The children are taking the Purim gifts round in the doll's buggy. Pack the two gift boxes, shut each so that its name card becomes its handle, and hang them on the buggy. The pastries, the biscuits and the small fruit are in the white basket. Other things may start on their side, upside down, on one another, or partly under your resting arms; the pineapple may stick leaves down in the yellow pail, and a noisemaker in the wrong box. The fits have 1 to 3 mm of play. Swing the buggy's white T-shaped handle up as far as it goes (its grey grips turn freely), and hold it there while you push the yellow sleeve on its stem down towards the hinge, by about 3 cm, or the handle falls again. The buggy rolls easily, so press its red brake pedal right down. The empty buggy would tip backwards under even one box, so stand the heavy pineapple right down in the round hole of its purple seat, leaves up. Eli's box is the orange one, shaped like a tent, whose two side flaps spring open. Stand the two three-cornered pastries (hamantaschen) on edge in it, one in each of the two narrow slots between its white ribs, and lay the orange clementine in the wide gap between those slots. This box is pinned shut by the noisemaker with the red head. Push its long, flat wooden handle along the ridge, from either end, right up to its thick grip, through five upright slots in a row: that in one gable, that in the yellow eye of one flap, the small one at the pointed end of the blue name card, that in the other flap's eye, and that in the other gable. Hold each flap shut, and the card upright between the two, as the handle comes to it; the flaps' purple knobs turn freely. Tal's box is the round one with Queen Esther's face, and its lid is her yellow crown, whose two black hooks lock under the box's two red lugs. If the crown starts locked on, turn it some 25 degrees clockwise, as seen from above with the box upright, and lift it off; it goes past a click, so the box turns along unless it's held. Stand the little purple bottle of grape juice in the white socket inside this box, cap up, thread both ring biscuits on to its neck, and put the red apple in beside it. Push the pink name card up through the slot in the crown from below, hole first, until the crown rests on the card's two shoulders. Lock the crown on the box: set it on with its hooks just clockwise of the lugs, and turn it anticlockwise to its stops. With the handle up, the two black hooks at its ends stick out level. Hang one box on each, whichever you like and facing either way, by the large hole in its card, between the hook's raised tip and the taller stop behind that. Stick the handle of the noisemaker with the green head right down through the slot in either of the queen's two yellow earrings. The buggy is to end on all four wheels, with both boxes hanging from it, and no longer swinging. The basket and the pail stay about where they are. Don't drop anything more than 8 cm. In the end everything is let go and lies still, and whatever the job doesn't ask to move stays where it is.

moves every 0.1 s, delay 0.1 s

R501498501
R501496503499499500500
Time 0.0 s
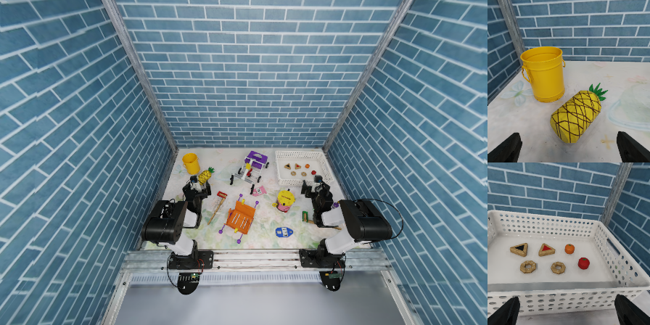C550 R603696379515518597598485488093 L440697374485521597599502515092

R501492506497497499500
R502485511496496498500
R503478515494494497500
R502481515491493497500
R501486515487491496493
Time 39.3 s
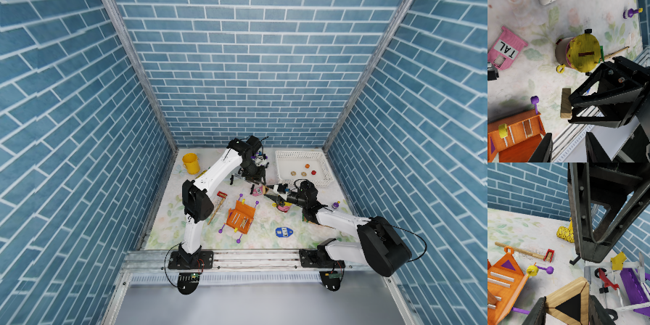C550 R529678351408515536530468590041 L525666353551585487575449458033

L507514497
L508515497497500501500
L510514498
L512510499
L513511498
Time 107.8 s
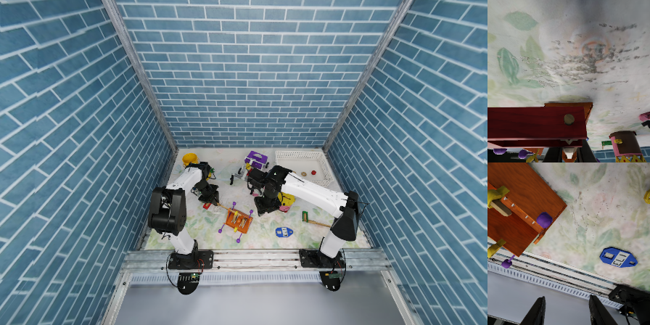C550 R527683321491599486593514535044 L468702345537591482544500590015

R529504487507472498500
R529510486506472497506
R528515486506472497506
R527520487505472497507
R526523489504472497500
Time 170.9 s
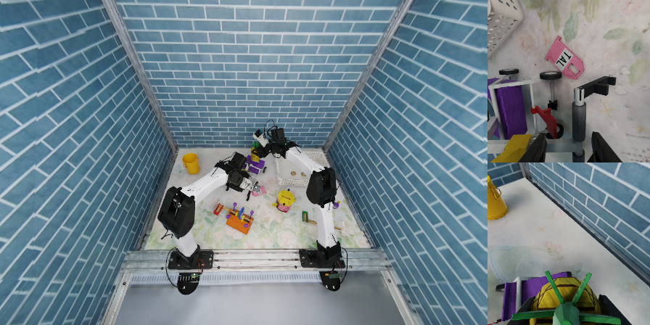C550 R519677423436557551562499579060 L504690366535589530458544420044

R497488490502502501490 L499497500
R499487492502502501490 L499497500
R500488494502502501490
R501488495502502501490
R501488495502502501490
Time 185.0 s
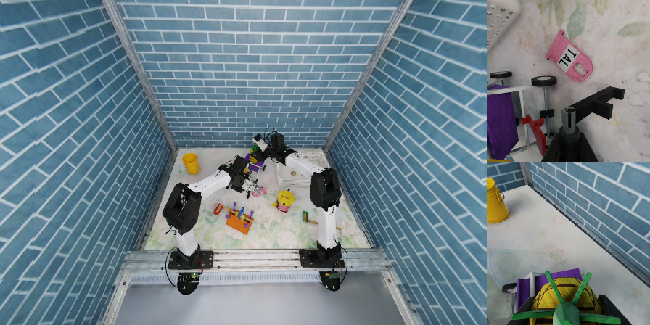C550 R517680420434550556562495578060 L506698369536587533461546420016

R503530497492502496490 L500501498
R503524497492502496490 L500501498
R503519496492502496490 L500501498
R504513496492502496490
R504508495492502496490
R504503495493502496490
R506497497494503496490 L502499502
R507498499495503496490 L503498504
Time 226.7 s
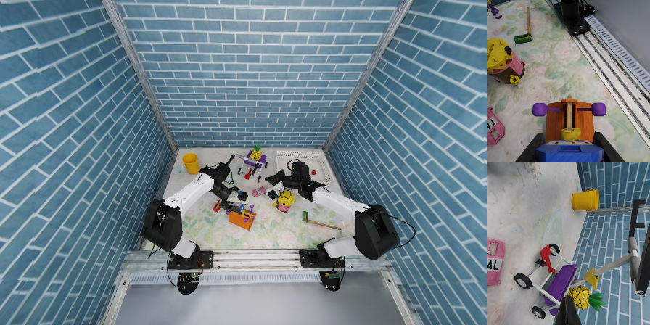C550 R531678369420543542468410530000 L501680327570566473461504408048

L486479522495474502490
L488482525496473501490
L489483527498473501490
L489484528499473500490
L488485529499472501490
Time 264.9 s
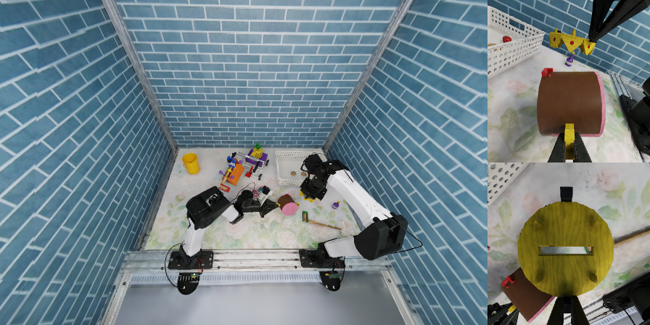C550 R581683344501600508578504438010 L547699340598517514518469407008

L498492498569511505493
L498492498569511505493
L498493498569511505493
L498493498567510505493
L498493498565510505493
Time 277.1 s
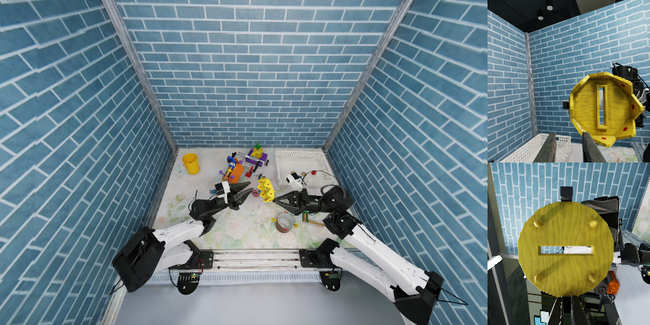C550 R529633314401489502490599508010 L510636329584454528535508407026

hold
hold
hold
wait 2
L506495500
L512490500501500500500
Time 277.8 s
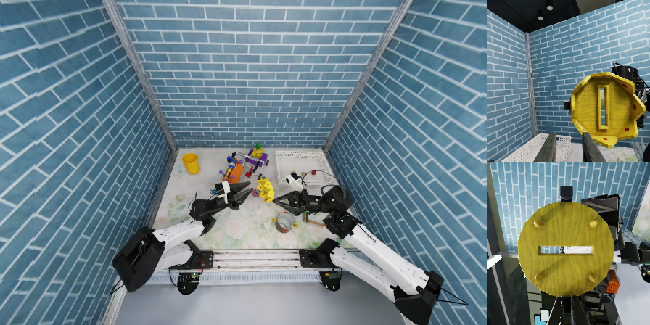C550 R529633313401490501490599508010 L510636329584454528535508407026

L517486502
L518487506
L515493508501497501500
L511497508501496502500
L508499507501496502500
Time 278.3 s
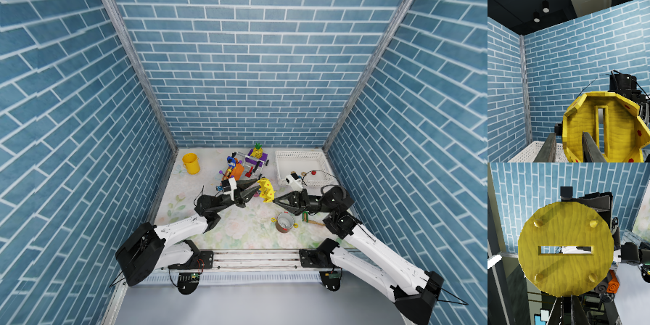C550 R529633313401490501490599508010 L516631329585453525533508406026

L506498505501497501500
L505498505
L502499504
L501500503
hold
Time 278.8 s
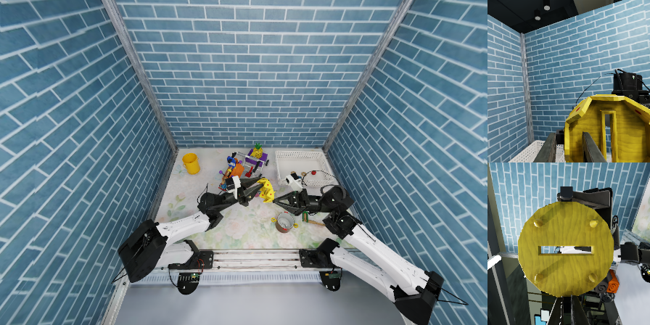C550 R529633313401490501490599508010 L519630330585454527534508406026

hold
hold
hold
L499499501501499500475
L499500501500499500475
L499500501500499500490
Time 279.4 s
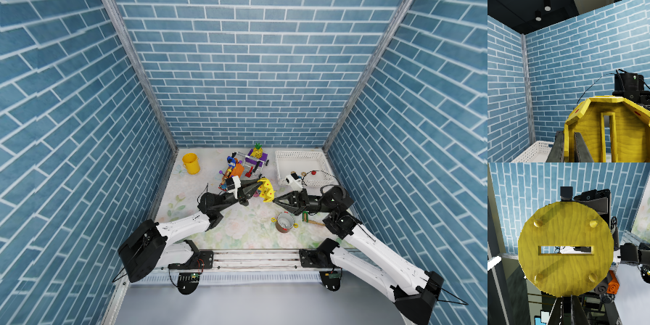C550 R529633314401490501490599508010 L519630331584454527535509407007

hold
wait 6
R501499500500500500521
R500500500500500500521
R509501501500501500517
R518502502
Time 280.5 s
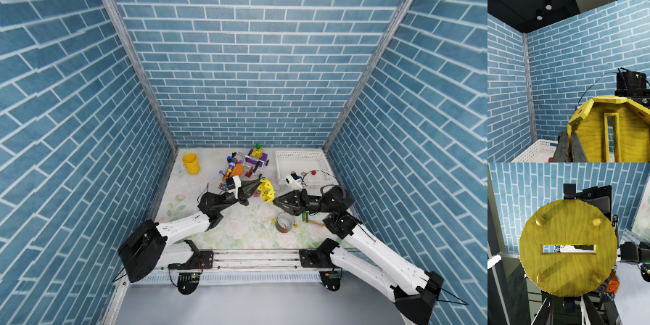C550 R529633313400490500490599508029 L519631331584454528536509407004

R531506505500502498500 L499498498
R538512505499502496500 L499498498
R532519510498502492500 L497499499497499500498
R523523512498502490500 L496500500495497501498
R515525515497502489500 L493504503489493502498
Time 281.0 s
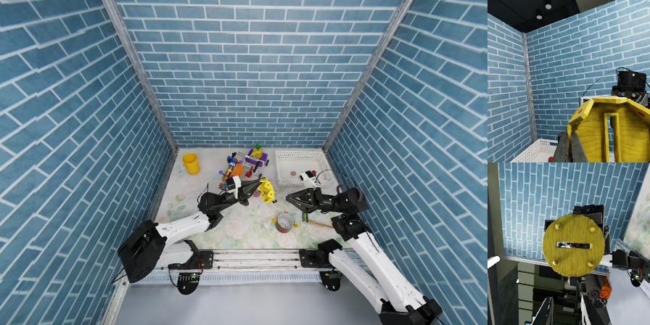C550 R541633317401492508493599515029 L518630330585455528536509407004

R512521517498503489500 L491510508484490504498
R512519518500504489500 L491517513479486506498
R512520520500506489500 L490523518475484508498
R514524523500508488500 L491528520473483510498
R516526526501509487500 L491529522472483510498
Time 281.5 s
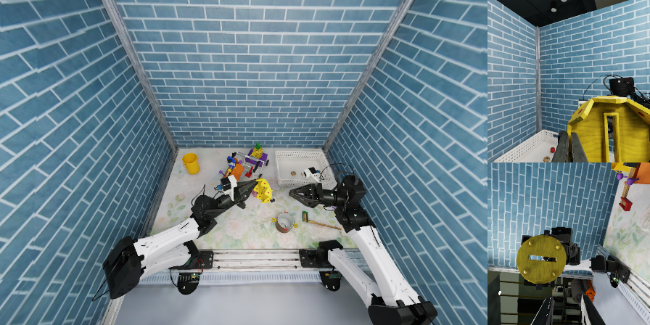C550 R546638326401504516507598516029 L514628329582461542545497411004

R519529531502511485500 L490525521473483509498
R521531534503513483500 L489521519474483508498
R518527526502511485500 L490517516479486506498
R519527526503512485500 L489517515480486506498
R521526528503513484500 L489517514480486506498
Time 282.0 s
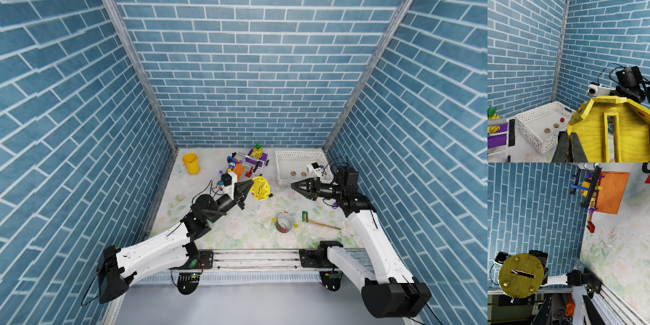C550 R552647338406520529525595517029 L511633332576482563560480422004

R519521526503512486500 L490514511483488505498
R521522529503512485500 L488511510483487504498
R524524531503512484500 L487512510482486504498
R523521528503511485500 L488509509484488503498
R526523527502509483505 L488510509484487503498
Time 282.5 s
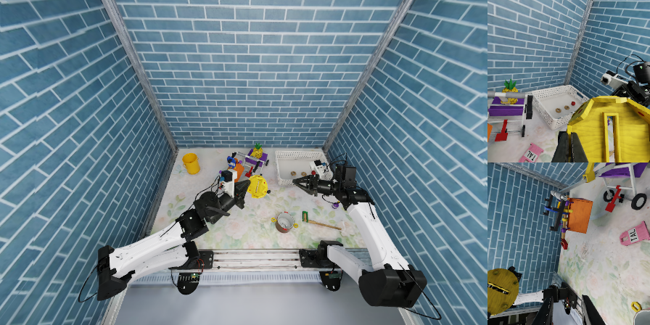C550 R558655349416533542543589517029 L508636335568500574570470436004

R529524526503508481505 L487513510482487504498
R528522523502507483500 L489512508484488504498
R532526519501505481500 L488512508483487504498
R535527516500502480500 L488515507482487505498
R532523512499501482500 L489514507484488505498
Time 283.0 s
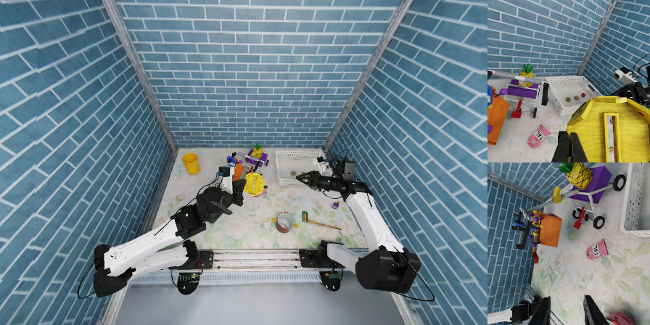C550 R568662359427547550562577517034 L504637336558516580579463451004

R534526506497497481500 L486513507483487505498
R536528500496494479500 L484516508481485505498
R530523498496495483500 L486512506485487504498
R531525492494492483500 L484512506484486504498
R532526487492489482500 L483515506482485506498
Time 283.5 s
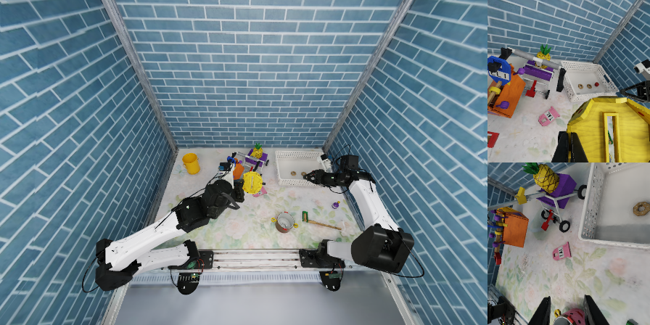C550 R580669364439562549577561519034 L502640338547536581586460468004

R539527486490487480500 L482515507480483506498
R540529482489484480500 L480515508480482507498
R539529478488483480500 L479517506482484506498
R539528476487483480500 L480516505485486506498
R538527475487482480500 L484512503490489504498
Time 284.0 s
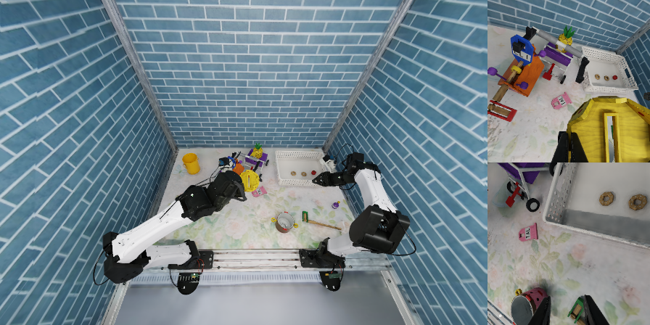C550 R596677364450579537586541529034 L498643340532555577591460490004

R539527475486483480500 L490508501494493503498
R539527474486483480500 L493505501496495502498
R540526474486483481500 L495503503498496501498
R541525475486483481505 L497501504499496500498
R542524476486484481505 L498501504499497500498
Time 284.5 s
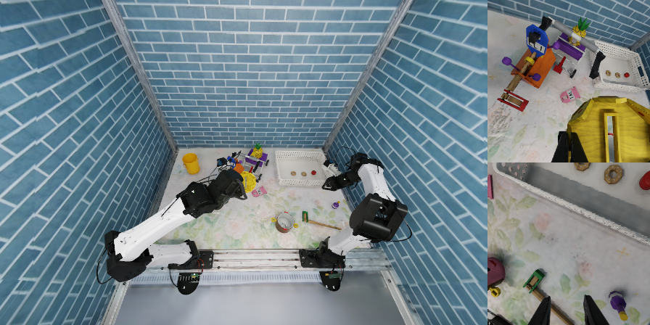C550 R611686361468592522588520543035 L496645340527561574593463497004

R541524476485484481500 L498501503
R538522476486485482500 L498500503
R530517480488489486500
R527514482489491488500
R523514483490492491500
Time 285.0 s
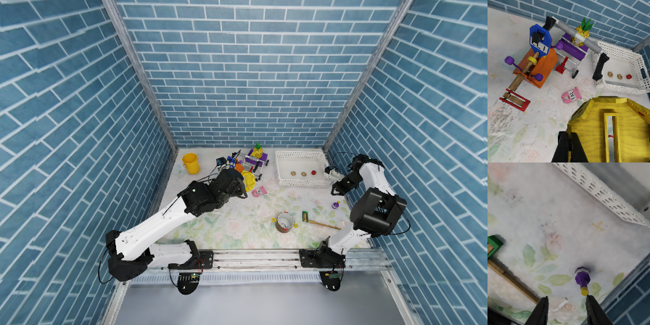C550 R625693357488599509582505557038 L495646341525562574593463500004

R521515483490494492500
R518514484491495494500
R514513484491496495500
R511514483491497497500
R509514482490497498500
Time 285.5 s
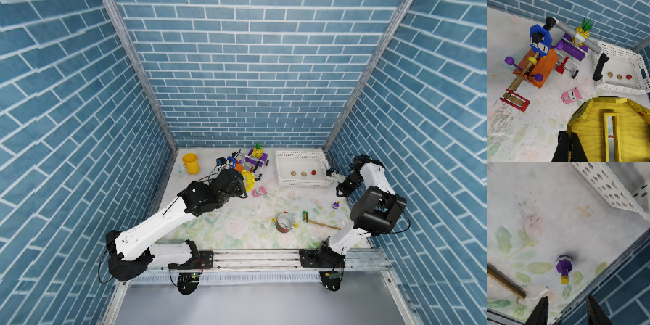C550 R632695357500600506577496564038 L495646341525562574593463500004

R508514482490498498500
R508514482490498498500
R506514482491499499500
R503512483491500500500
R501511484492500502500
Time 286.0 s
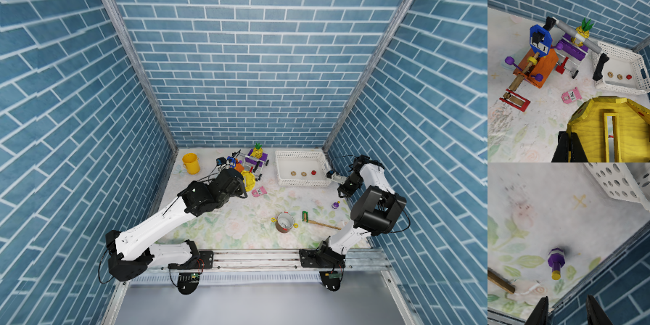C550 R636696356506600504574493567038 L495646341525562574593463500004

R499510484492501503500
R498510484492501503500
R498510484492502503500
R497509485493501503500
R497505488494501503500
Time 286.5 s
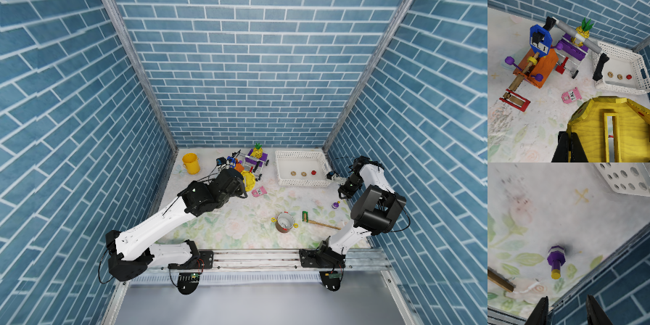C550 R636698355506600501574495567038 L495646341525562574593463500004

R497502492496501502500
R498500496
hold
hold
hold
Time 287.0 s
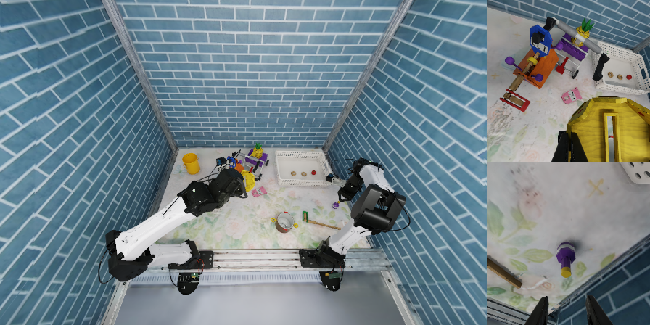C550 R636699352504600496574500567038 L495646341525562574593463500004

R501499502
R501499502
R501499502
R501499502
R501499502
R501499502
R501499502
R501499502
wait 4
R499506500501497500500
R499513499501493500500
R499520499500491500500
R499523498500491500500
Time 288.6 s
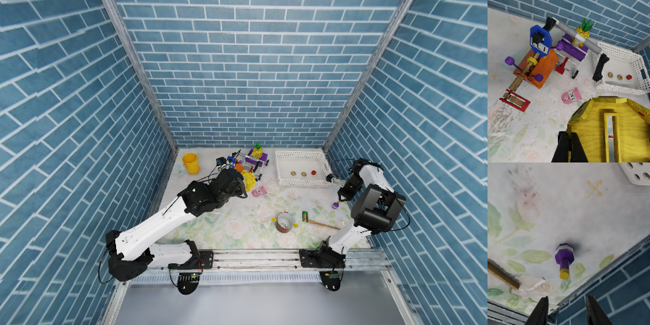C550 R636701352504600496573500568038 L495645341525562574593463500004

R500521500501491499500
R500519500501492499500
R500516501501494500500
R501514501501495500500
R501514500500496500500
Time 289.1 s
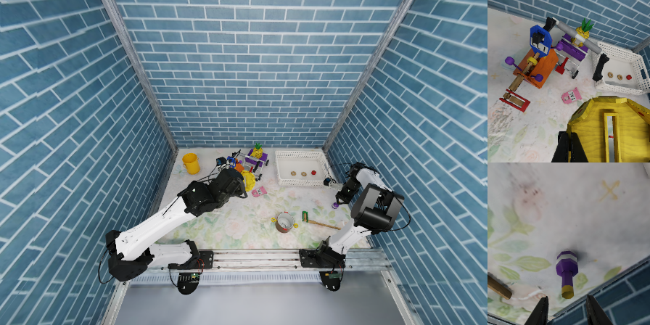C550 R636706352504600497569499573038 L495645341525562574593463500004

R500515498
R499515498
R499512498
R499509498
R499506498
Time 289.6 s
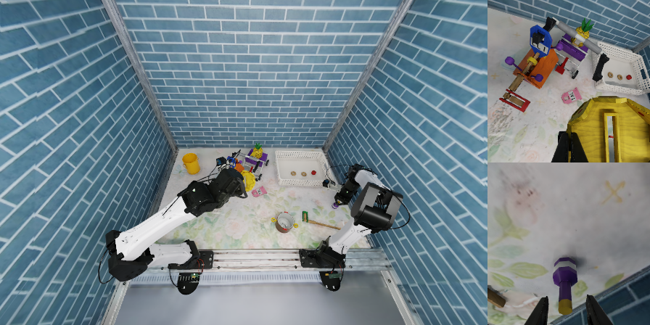C550 R636710352504600497568499574038 L495645341525562574593463500004

R499505497
R498505496
R498505496
R499504497
R500502499
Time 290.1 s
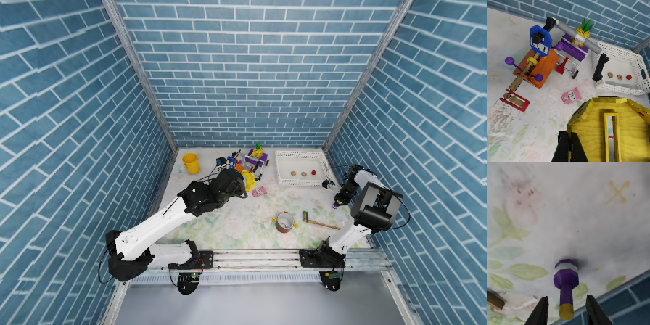C550 R636711352504600497567500574038 L495645341525562574593463500004

hold
hold
R500500499500500500468
R500500499500501500468
R500500500500501500484
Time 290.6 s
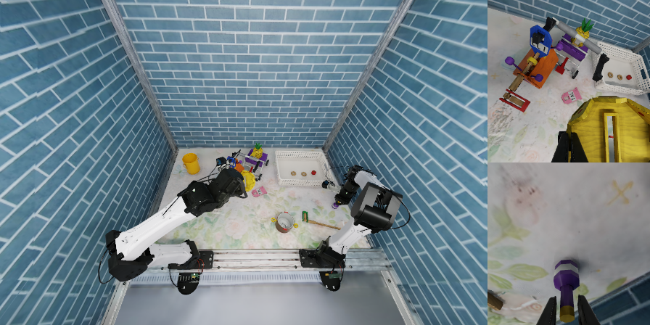C550 R636711351504600497566499575017 L495645341525562574593463500004

R500500500500501500495
R500500500500501500495
R499500500500501500495
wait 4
R500488500
R500476499
R490459497500498500490
R482444496502496500490
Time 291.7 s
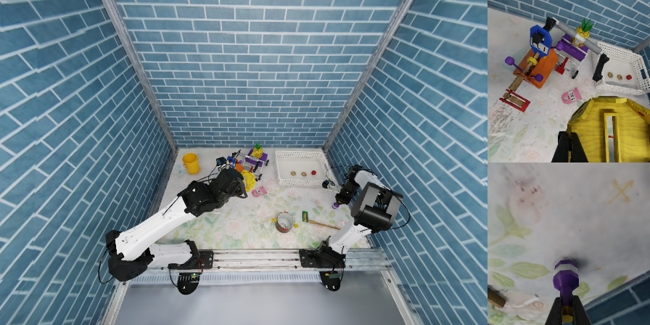C550 R636710351504600496566500575012 L495645341525562574593463500004

R469447491502495500490
R459456487501493500490
R456470484500493502490
R455478482499494502490
R455483480499494502490
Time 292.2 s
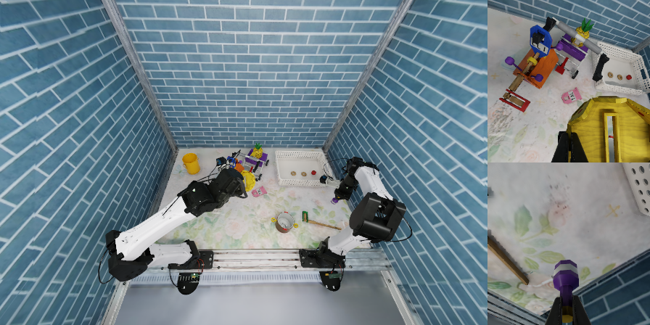C550 R625694349506600500561496579012 L495645341525562574593463500004

R454484481500494502490
R455483481500494502490
R455483482501495502490
R456484482501495502490
R455484481500495502490
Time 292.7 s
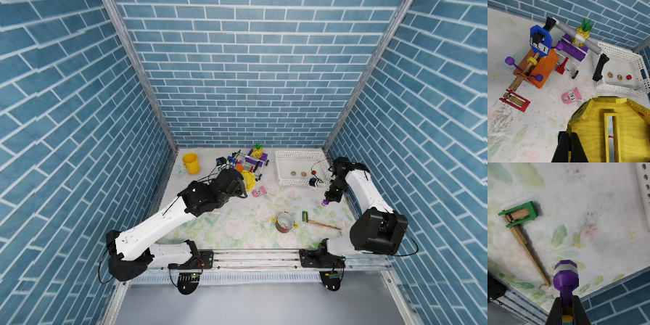C550 R608689344505600502552496585012 L495645341525562574593463500004

R456484480500496502490
R456485480500496502490
R457485480500496502490
R457486480500496502490
R459486481501496502490
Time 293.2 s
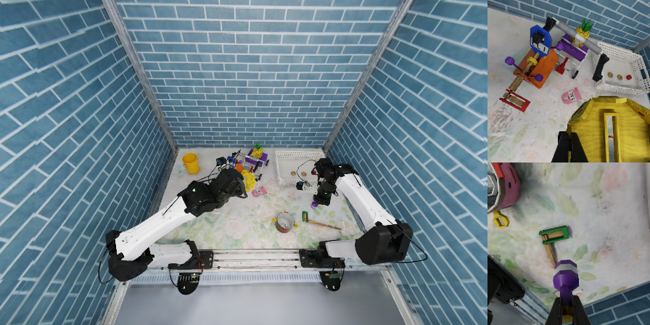C550 R591685338505600503542496591012 L495645341525562574593463500004

R459486481501497502490
R459486482502497502490
R459487483502497501490
R460493482501496501490
R462499481500496501490
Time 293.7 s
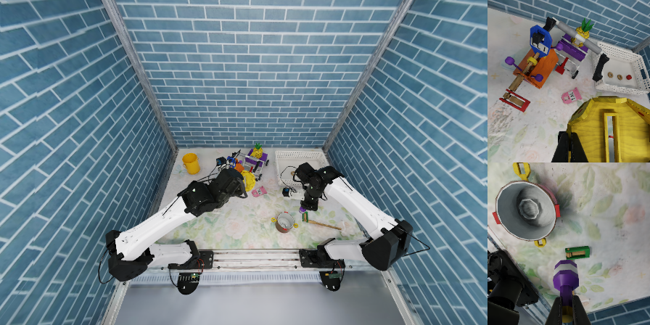C550 R574683331504600503532496595012 L495645341525562574593463500004

R464503482499496500490
R468511483498497500490
R470516485498497500490
R477519489
R481519493499499501490
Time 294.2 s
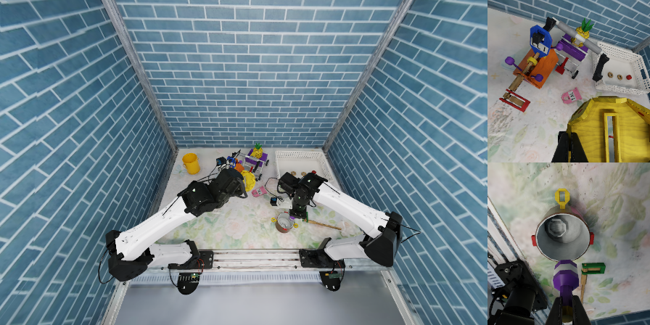C550 R561687323506600500523498597012 L495645341525562574593463500004

R484518496
R485517497500499502490
R487511498500499503490
R489508499500499503490
R491506500501499503490
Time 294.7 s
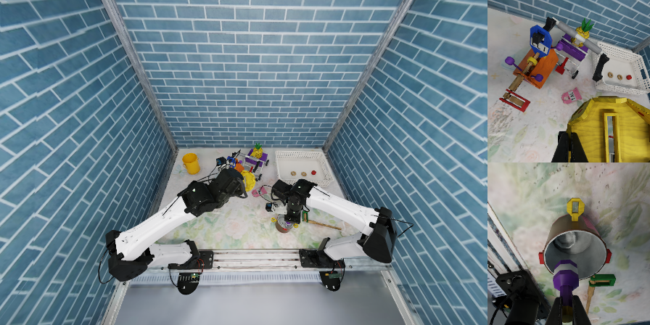C550 R558693321508600499522499597012 L495645341525562574593463500004

R493508499500499503490
R494509499
R493508500
R493508501
R493508501
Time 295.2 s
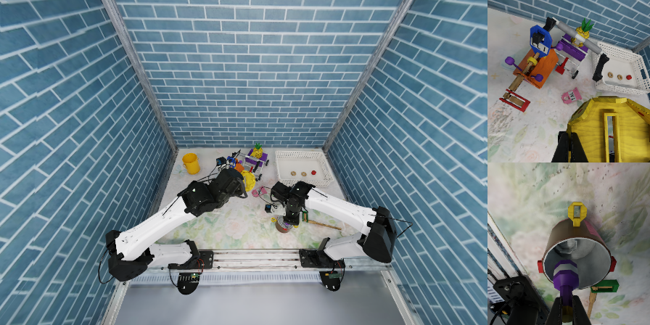C550 R558697320507600499523500597012 L495645341525562574593463500004

R494509500
R494505500
R494502500
R494500501
R494500500
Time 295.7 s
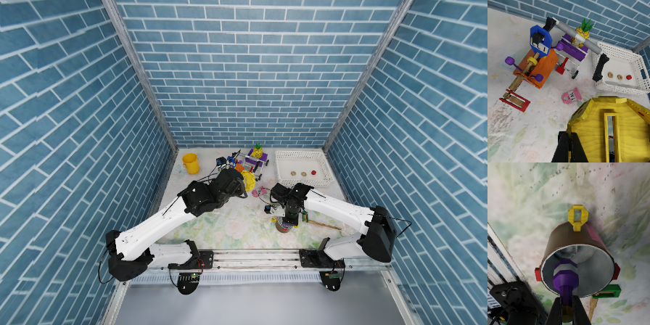C550 R557700321506600499523499597012 L495645341525562574593463500004

R495500499
R496499499
R497499499
R498499500
hold
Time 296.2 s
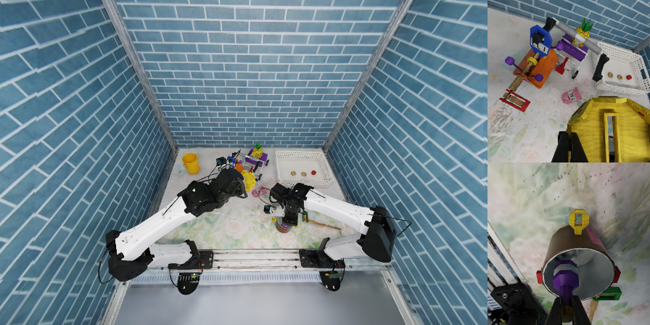C550 R556700321505600499522500597012 L495645341525562574593463500004

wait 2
R499505501501500500490
R499509501
R500513501502501500490
R502511501
R502510501
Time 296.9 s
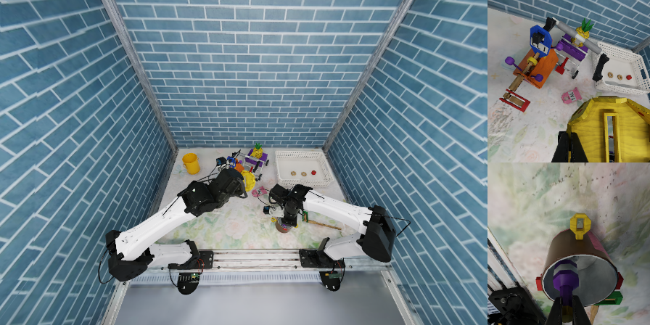C550 R556702320504600499522500598012 L495645341525562574593463500004

R501509502
R502511502
R502511501502502499490
R502510502
R502507502
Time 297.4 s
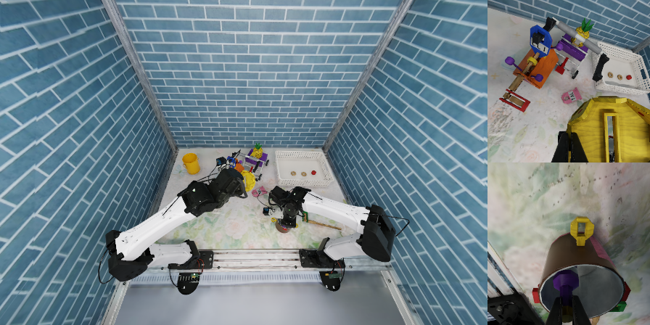C550 R555705321504600500522499598012 L495645341525562574593463500004

R502505502
R503503502
R504503501
R504503501
R504503500
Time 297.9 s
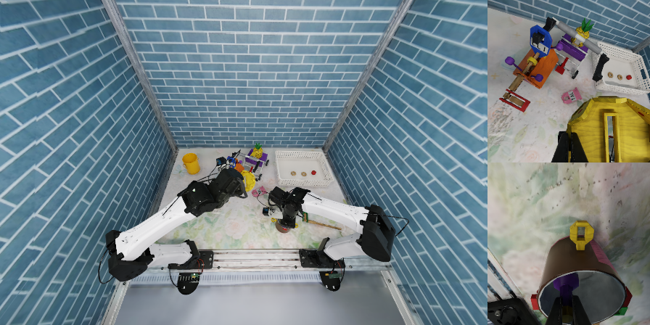C550 R555706321503600500522499597012 L495645341525562574593463500004

R504502500
R503501501
hold
hold
R501503500
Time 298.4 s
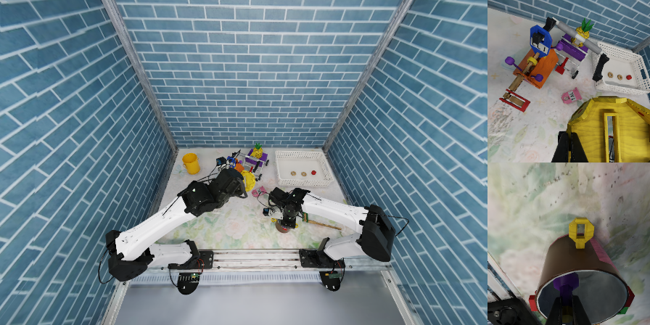C550 R556707321504600501523498597012 L495645341525562574593463500004

R500505500
R500508500
R499508501
R499509501
R499508501
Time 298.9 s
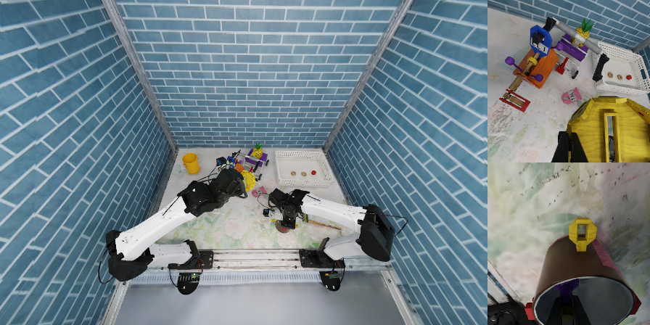C550 R556709321505600501524498597012 L495645341525562574593463500004

R499506501
R498503501
R498501501
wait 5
R499500501500500501514
R499501500500500501511
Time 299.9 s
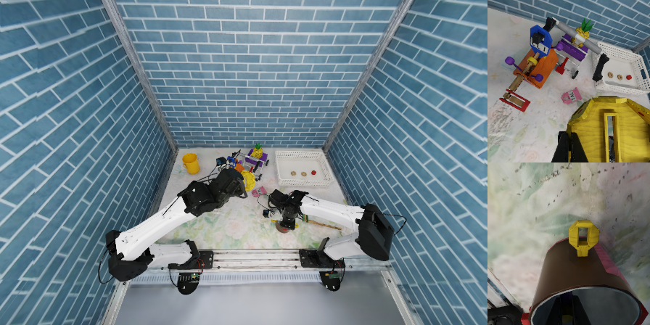C550 R556711320505600501524498597012 L495645341525562574593463500004

R500488500499500501508
R502474499
R506458510501504500500
R509446520504507501500
R516452529506510501500
